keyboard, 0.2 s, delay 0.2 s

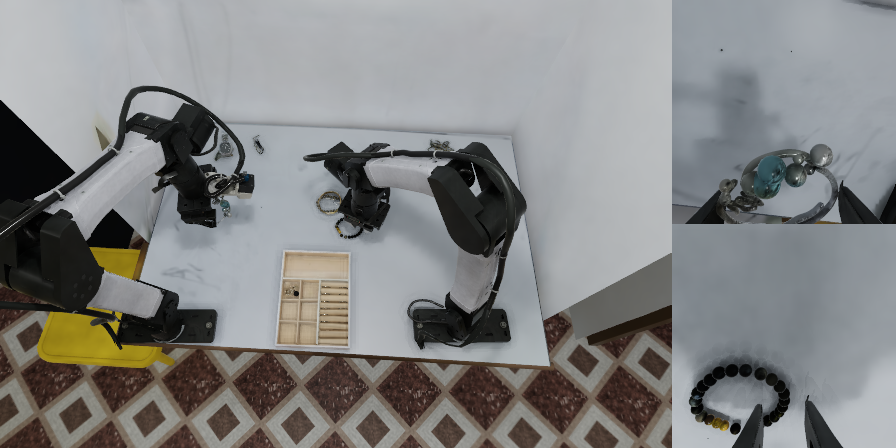R 62 846 429, 1 100 0, 90 -1 -44, 24. L -263 740 417, 10 99 0, 12 -1 -99, 68. Camera 872, 0 89 46, 100 0 0

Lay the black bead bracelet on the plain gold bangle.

R> a1 f5 x1 L> x5
